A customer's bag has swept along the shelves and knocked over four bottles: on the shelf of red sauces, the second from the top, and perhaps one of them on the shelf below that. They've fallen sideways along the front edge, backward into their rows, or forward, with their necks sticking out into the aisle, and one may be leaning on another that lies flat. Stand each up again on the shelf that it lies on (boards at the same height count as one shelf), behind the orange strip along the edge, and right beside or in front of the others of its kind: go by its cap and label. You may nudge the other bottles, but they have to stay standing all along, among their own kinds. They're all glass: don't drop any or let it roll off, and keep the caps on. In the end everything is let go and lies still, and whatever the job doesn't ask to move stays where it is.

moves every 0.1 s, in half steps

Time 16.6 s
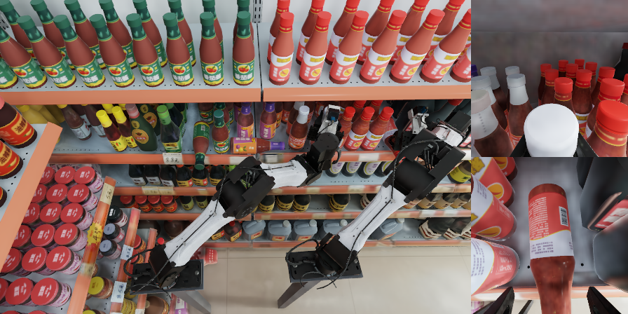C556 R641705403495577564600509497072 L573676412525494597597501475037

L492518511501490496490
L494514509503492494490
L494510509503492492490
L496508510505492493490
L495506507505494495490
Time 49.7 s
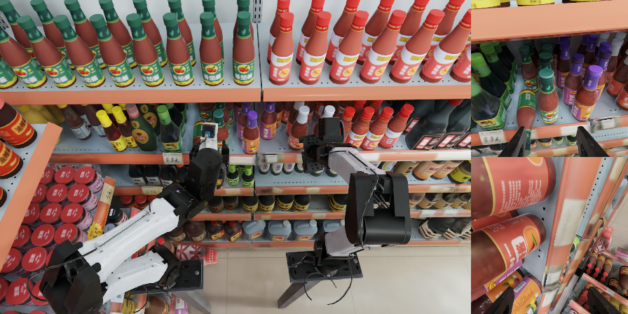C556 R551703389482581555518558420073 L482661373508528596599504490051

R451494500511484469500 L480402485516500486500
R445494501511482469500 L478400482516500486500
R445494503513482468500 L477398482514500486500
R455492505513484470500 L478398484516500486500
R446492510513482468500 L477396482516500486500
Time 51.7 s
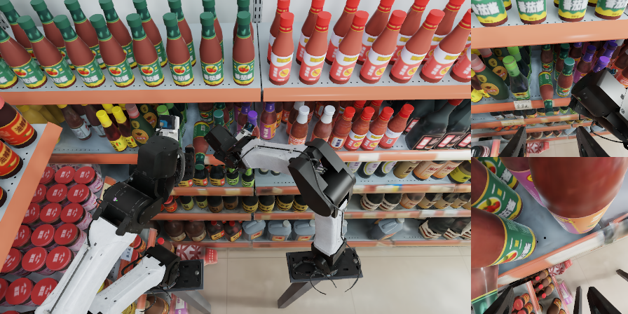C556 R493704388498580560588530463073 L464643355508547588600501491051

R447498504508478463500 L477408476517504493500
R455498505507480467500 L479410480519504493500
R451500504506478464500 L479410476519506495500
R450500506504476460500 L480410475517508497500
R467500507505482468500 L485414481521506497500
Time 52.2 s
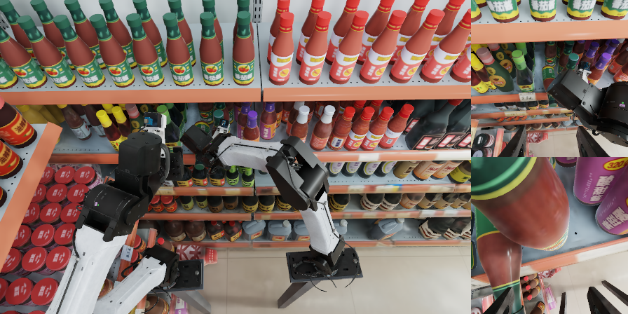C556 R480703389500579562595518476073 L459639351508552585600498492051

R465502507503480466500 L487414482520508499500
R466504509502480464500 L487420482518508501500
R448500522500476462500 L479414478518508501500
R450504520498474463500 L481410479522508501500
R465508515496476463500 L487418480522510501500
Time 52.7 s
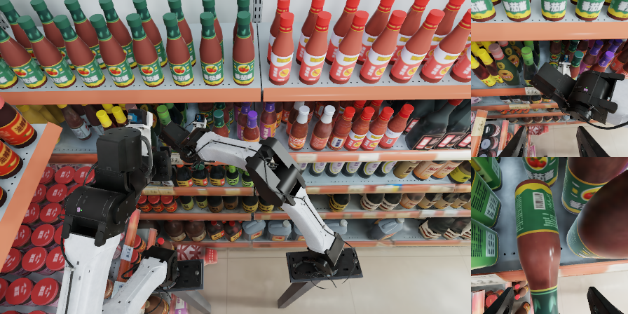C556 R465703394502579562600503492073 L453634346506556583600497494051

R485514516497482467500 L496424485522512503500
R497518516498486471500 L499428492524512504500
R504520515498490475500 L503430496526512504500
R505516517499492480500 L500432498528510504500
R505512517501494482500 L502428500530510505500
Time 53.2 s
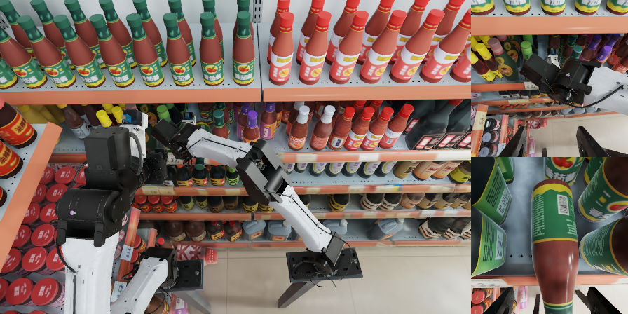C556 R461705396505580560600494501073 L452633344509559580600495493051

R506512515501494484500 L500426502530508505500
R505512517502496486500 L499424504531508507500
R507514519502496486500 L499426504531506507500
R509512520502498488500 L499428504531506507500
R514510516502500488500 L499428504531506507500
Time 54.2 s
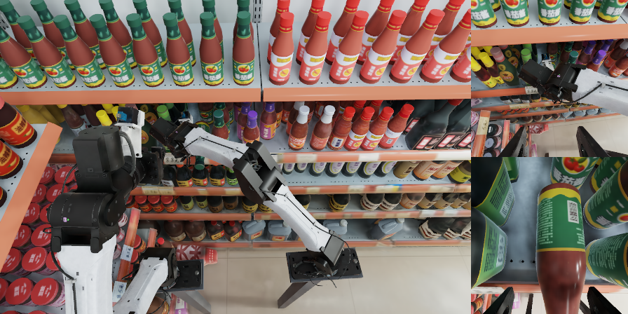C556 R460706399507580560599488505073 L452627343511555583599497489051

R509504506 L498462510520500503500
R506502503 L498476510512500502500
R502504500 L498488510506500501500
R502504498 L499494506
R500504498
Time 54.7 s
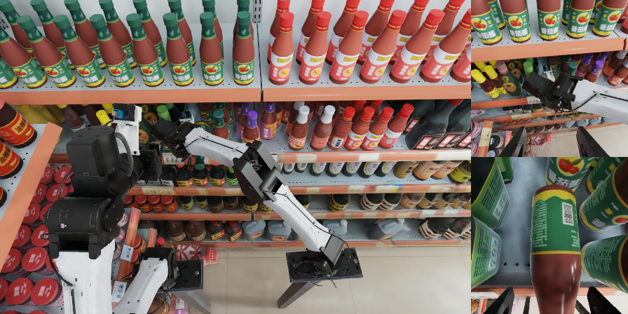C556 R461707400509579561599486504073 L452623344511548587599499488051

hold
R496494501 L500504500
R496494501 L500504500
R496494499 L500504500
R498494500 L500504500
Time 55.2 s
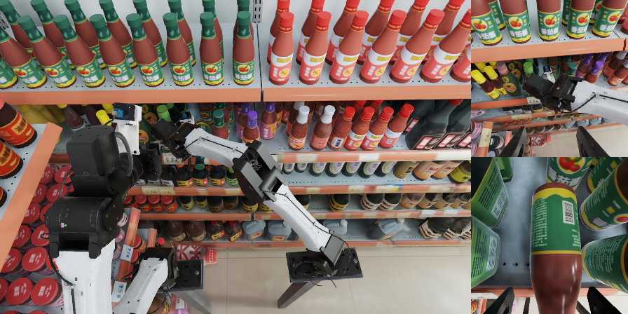C556 R461707400509579561599486504073 L452623344511548587599499488051

R498494500 L500504500
R498494500
R498494500
R498494500
R498494500
R498496500
R498496500
R498496500
R498496500
R504502511
R511510522
R511516534
R510524540
R506532537
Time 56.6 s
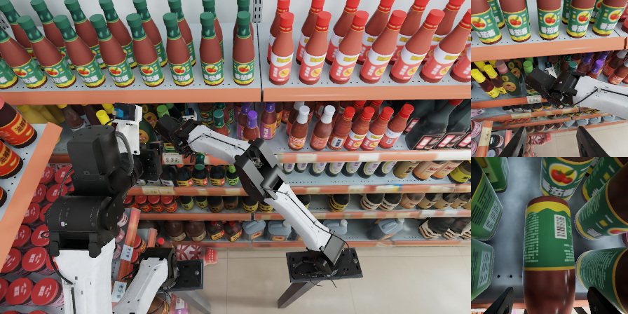C556 R463707404509578562599487503073 L452623344511549586599499488051

R497538532
R496542526
R496540515494496497500
R498534514
R498532514
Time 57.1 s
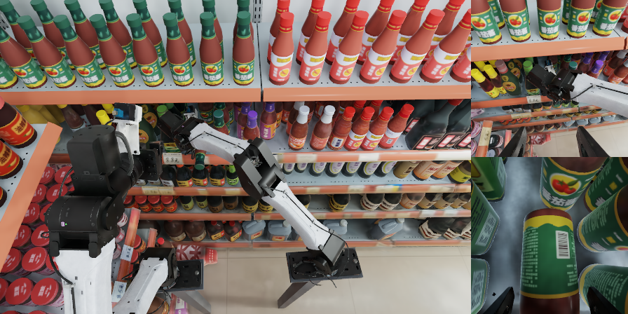C556 R463709409508578562599487503073 L452623344511549586599499488051

R497534516
R499538516
R502540514
R503538509494498497500
R504534503494498497500
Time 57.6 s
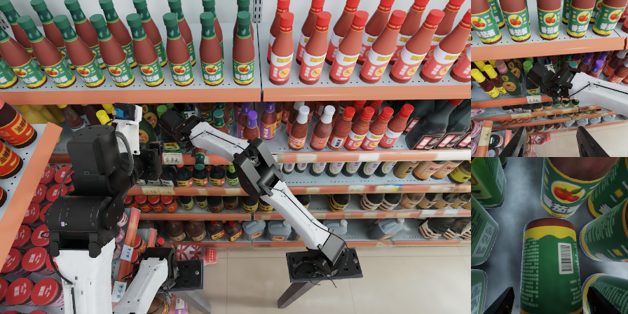C556 R462710412508577563599487503073 L452623344511549586599499488051

R502530500494498497500
R500530498
R500530498
R500530498
R500528498
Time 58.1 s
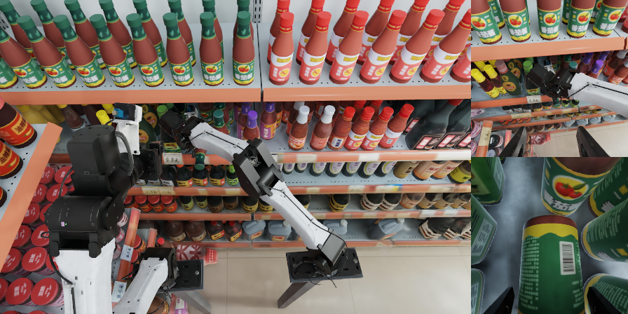C556 R463712411508578562599486504073 L452623344511549586599499488051

R500520500
R500508502
hold
R502498502
R502496502
R502496502
R502496502
R502496502
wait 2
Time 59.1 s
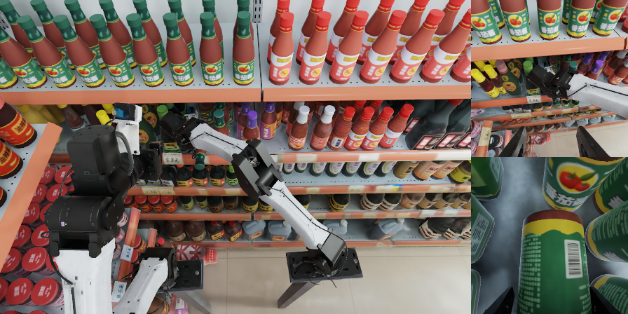C556 R462714412508579561599486505073 L452623344511549586599499488051

hold
hold
R502500500500500500460
R502500500500500500460
R500500498500500500460
R499500496500500500460
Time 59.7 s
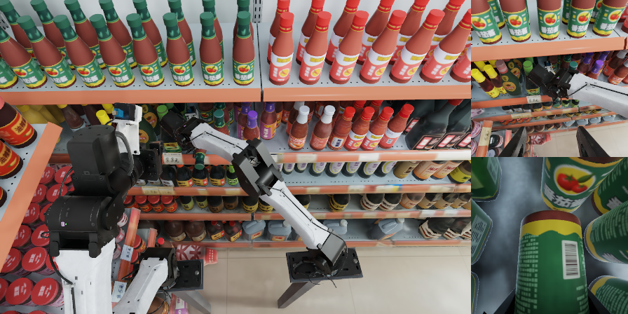C556 R463714412508579561599486504059 L452623344511549586599499488051

R499500496500500500460
R500490490508500499490
R499482484516500501490
R500468476522500499490
R498454471528500500490
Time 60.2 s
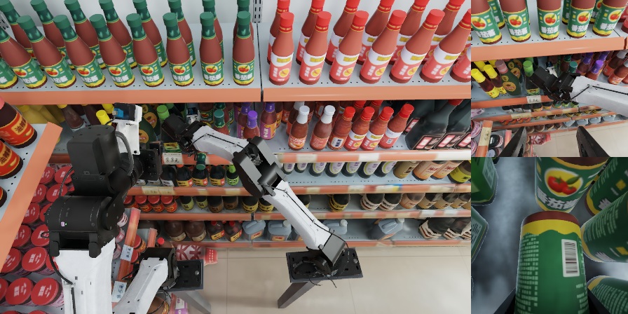C556 R464714412509575565599486502059 L452623344511549586599499488051

R493440467530500501490
R490430464532500501490
R484436475526500504490
R483442489521500507490
R486446500515500508490
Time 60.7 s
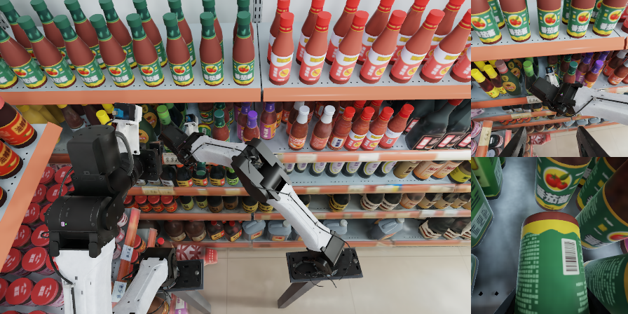C556 R465711406511567573598482502059 L452623344511549586599499488051

R489446502513500508490
R490446500513500508490
R490446500513500508490
R489448502511500508490
R489450504511500508490
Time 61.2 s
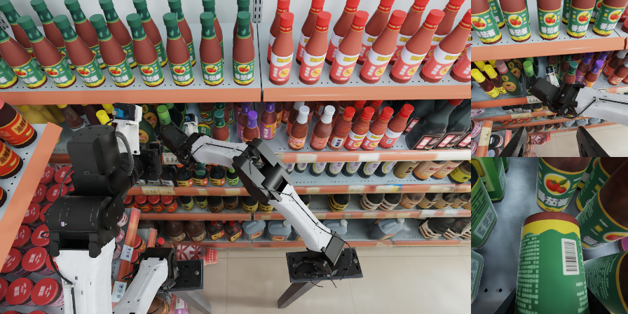C556 R464709406510566575599484502059 L452623344511549586599499488051

R493462507509502506490
R497478508506502503490
R499496506
R497502504
R497502504
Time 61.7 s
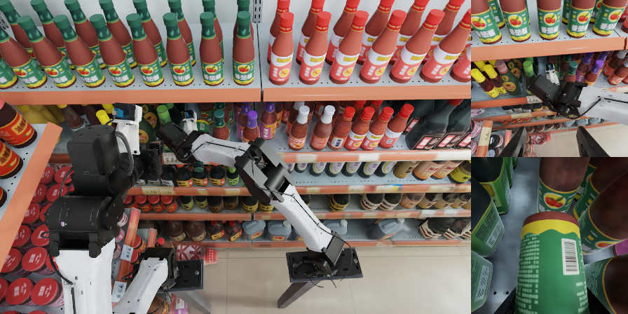C556 R463704406509563577599486501059 L452623344511549586599499488051

R498502502
R500508500
R502512498
R502512498
R502512498
R502512498
R502512498
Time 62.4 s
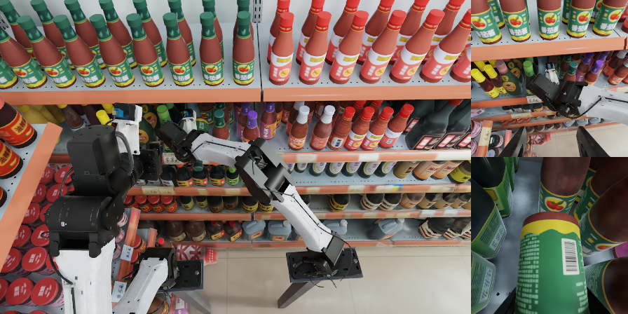C556 R463703407508563577599486501059 L452623344511549586599499488051

R502510498
R502510500
R502510500
R502510500
R500510500
R494504487498490488490
R490498474498478475490
R491490466497470465490
R494486459498466461490
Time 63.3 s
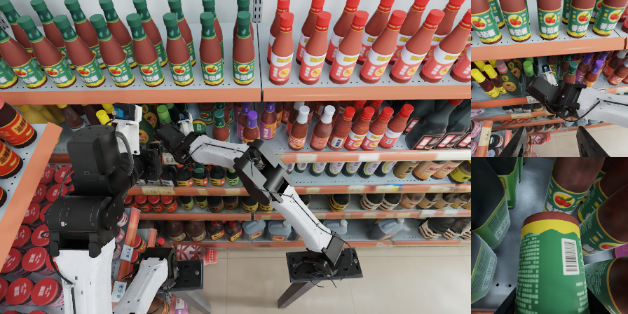C556 R462705404508564577597476510059 L452623344511549586599499488051

R506482460497464457490
R515470468497464457490
R518450478498466459490
R517436484500466462490
R514436486500466462490
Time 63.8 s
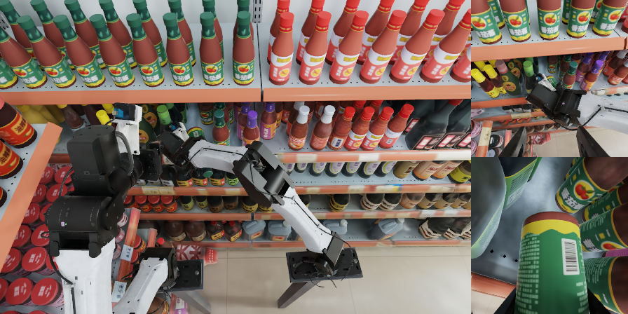C556 R463707400509565575584455529059 L452623344511549586599499488051

R514446486499466457490
R516456486495466455490
R516458486493466454490
R512454490495466457490
R507448493496466459490
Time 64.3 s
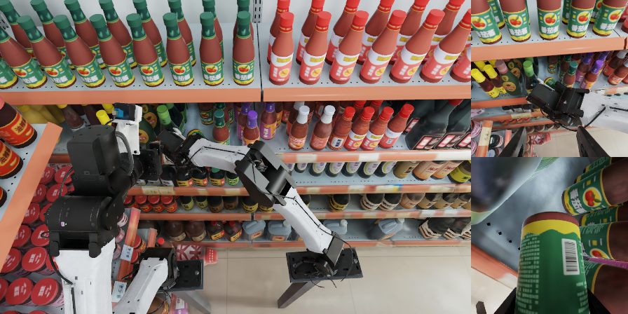C556 R466704398512567573558435549059 L452623344511549586599499488051

R507448497496466459490
R507448497494466459490
R506452499495466457490
R506458499493466456490
R508466499493468454490
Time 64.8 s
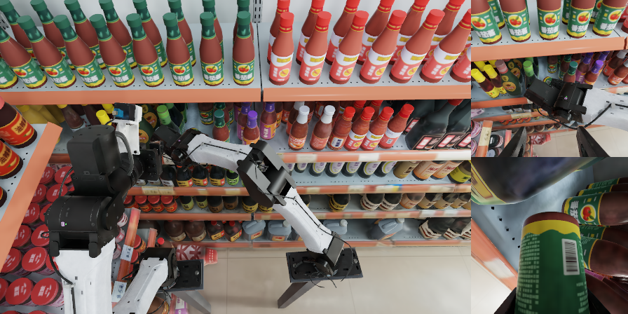C556 R466698398513567573530427561059 L452623344511549586599499488051

R509476497491468452490
R508486499492468450490
R508498499488468447490
R508504499488466446490
R508502499488466446490
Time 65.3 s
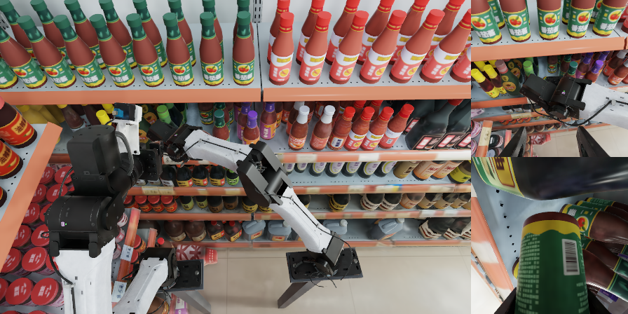C556 R465695400516566573498426567059 L452623344511549586599499488051

R508500501488466446490
R506496503488466447490
R505496505490466448490
R507500505488466447490
R507502509488466446490
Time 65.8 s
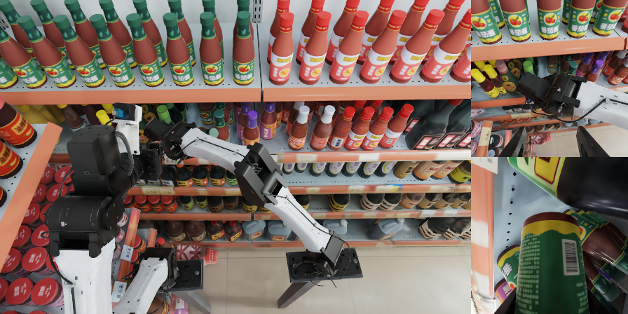C556 R464693401519565573469433567059 L452623344511549586599499488051

R506502511488466447490
R506504513488466446490
R508504513488464446490
R507506517488464447490
R511510518488466447490
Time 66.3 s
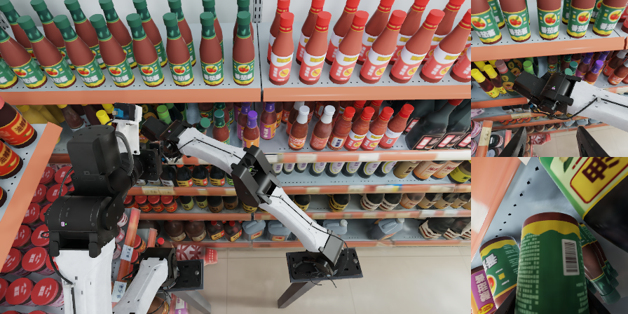C556 R462693404520564574438449560059 L452623344511549586599499488051

R513512520488466447490
R515516521488466447490
R516520517488466447490
R512524516488464449490
R510528514487464453490
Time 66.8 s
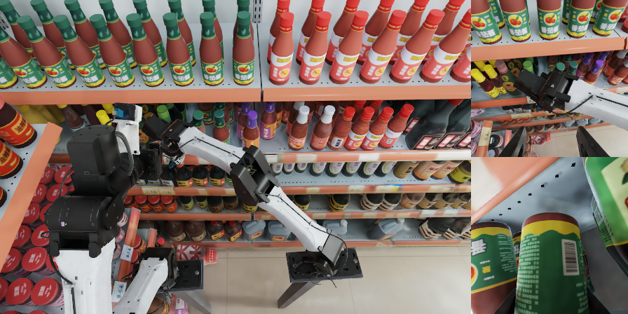C556 R462695407521563575414475545059 L452623344511549586599499488051

R512538512487468455490
R515532508488476464490
R511522510490484476490
R509524509488490484490
R509530507487494490490
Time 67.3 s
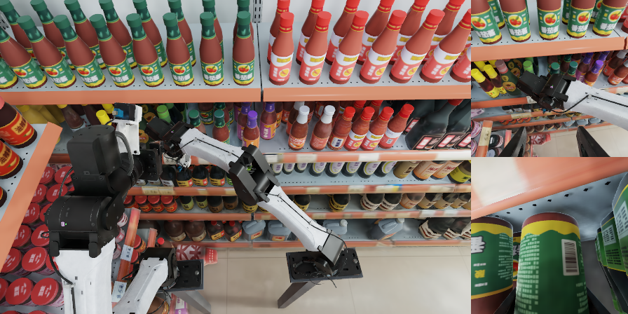C556 R462699409522563575407490535059 L452623344511549586599499488051

R509532507485496492490
R510532504483498493490
R508524501485498494490
R511522496485498494490
R514518490487498494490
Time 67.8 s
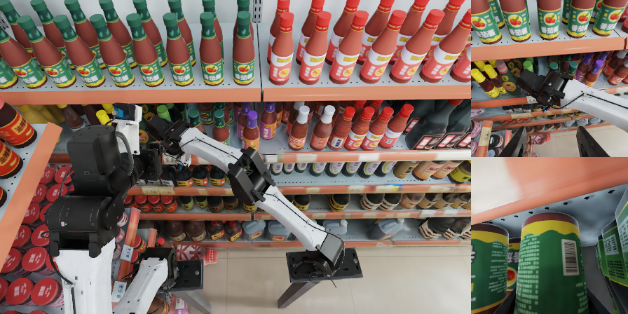C556 R462702411522565573407493535059 L452623344511549586599499488051

R513516492489498494490
R513514494491498494490
R513514494491498494490
R511512494491498494490
R509510493492498497490
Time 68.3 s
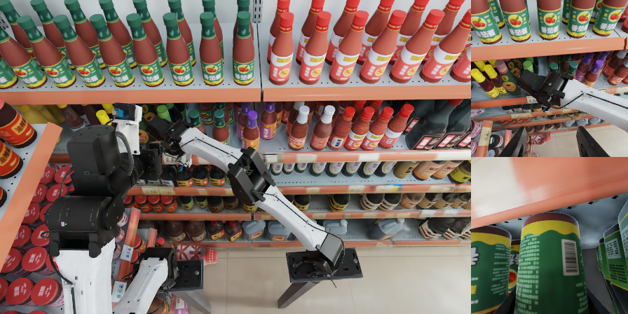C556 R462702411522566572406494535059 L452623344511549586599499488051

R509508495494498497490
R507508495494498499490
R507508497494500499490
R503508496
R503508496
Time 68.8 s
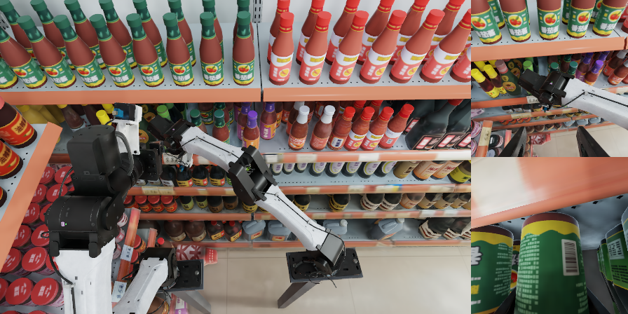C556 R463703411522567571406494535059 L452623344511549586599499488051

R501506496
R501506496
R499506496
R496506499
R496506499
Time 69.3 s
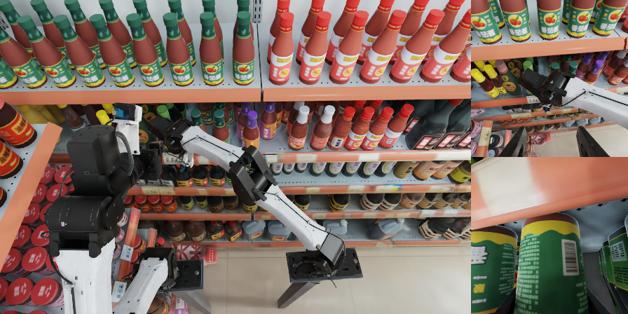C556 R464703410523568569406496534059 L452623344511549586599499488051

R496504501
R496504501
R496504501
R498496502502500500514
R500488502502500500512
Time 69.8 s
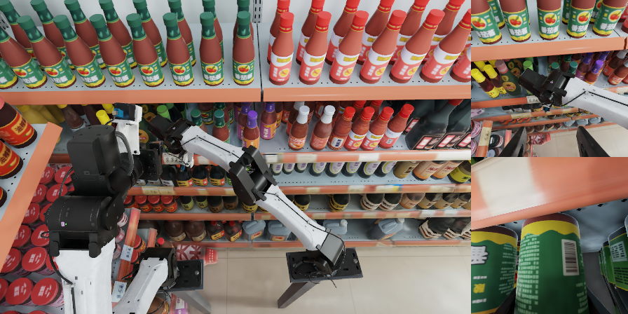C556 R464703410523568569406496534059 L452623344511549586599499488051

R500488502502500500511
R500488502
R493490481
R486490459
R482490434
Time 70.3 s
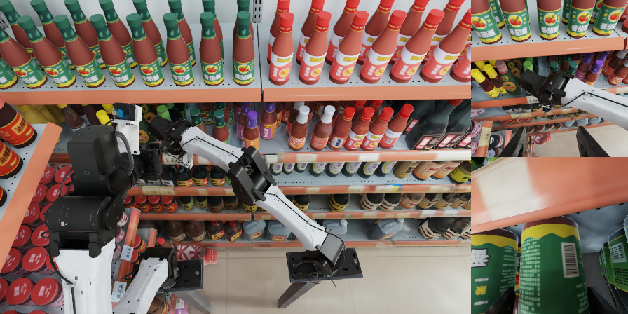C556 R463704408523569569407496535070 L452623344511549586599499488051

R476484419
R476470423
R481448438507502507500
R491436456509504509500
R497436465507504509500
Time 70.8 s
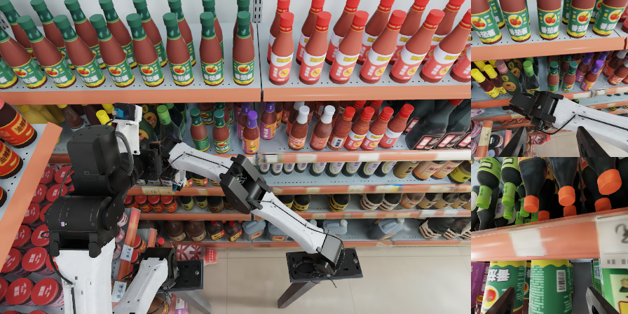C556 R458708394523570568406499534070 L452623344511549586599499488051

R500442472507502507500
R502448476505502505500
R500452476506500503500
R494450475505500505500
R496450477505500505500
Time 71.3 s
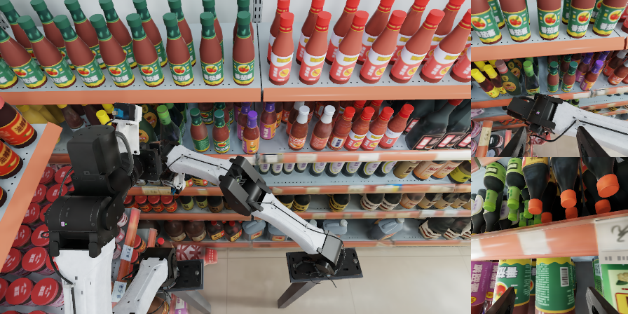C556 R458708390524570567406499535070 L452623344511549586599499488051

R496450477505500505500
R497450483507500505500
R498450489507500505500
R499450494507500505500
R501450496505500505500
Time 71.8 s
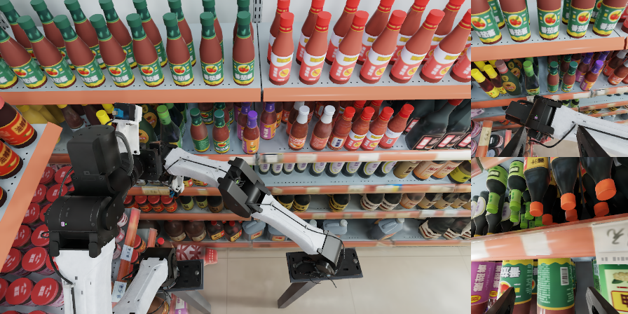C556 R458708388525570567407499536070 L452623344511549586599499488051

R501450496505498505500
R501450496505498505500
R498454498505498505500
R498466498506498503500
R500490498
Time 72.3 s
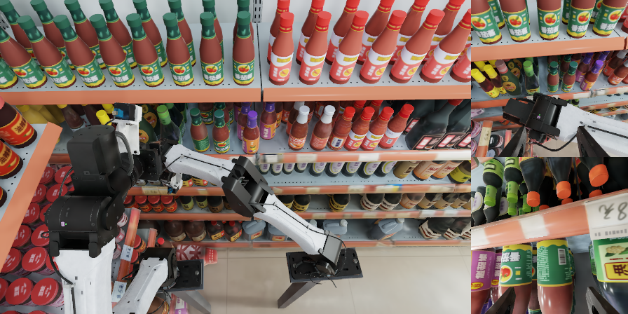C556 R457700388522568570407494535070 L452623344511549586599499488051

R502506498
R502512500
R500508500
R500508502
R498506502
R498506502
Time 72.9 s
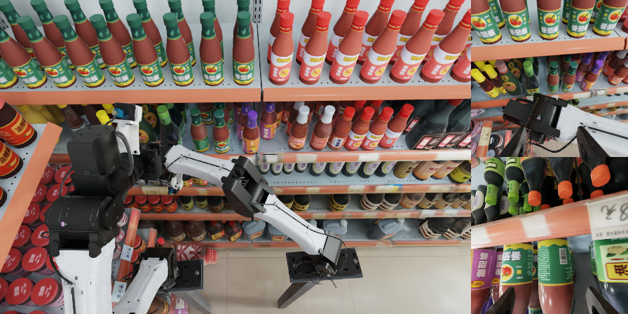C556 R458701388523568570406496535070 L452623344511549586599499488051

R498506502
R498506502
R498506502
R498506502
R498506502
R500506502
R500508500
R500508500
R500508500
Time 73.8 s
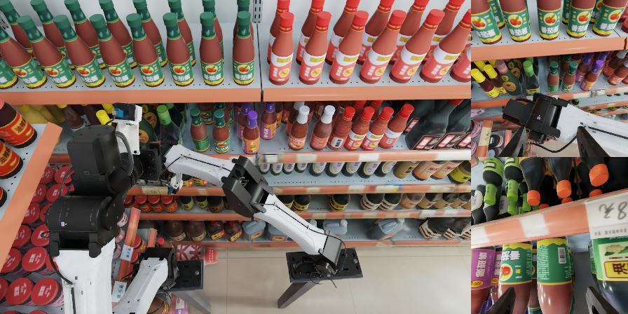C556 R457700388522568570406495535070 L452623344511549586599499488051

R502508500
R502506500
hold
hold
hold
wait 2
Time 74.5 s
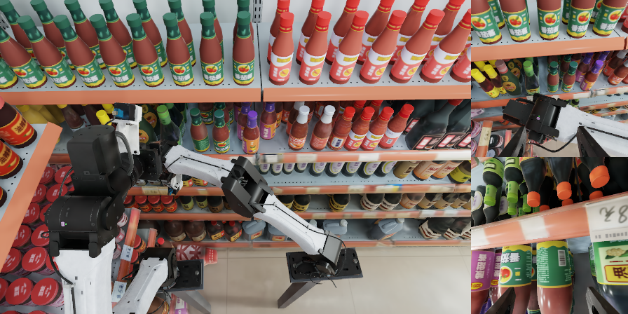C556 R457701388523568570406495535070 L452623344511549586599499488051

hold
hold
hold
R500496500
R500496500
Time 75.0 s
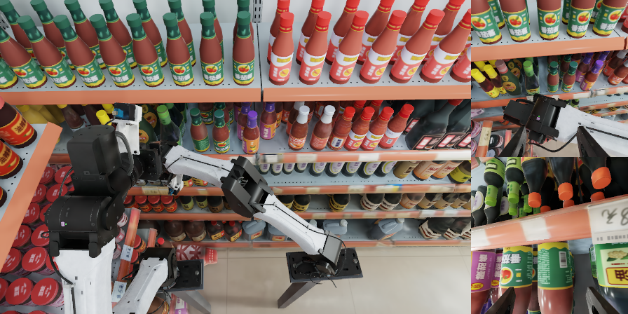C556 R458702388523568570406496535070 L452623344511549586599499488051

R500496500
R498496500
R500496500
R500496500
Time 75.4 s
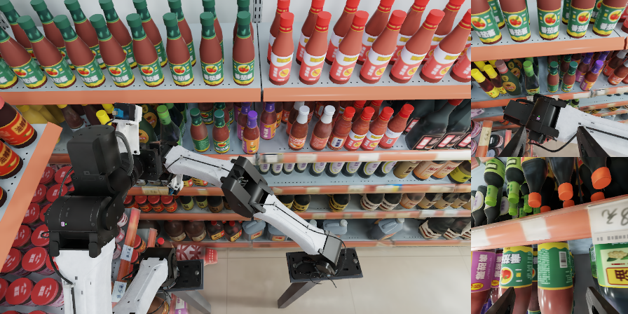C556 R458702388523568570406496535070 L452623344511549586599499488051

done
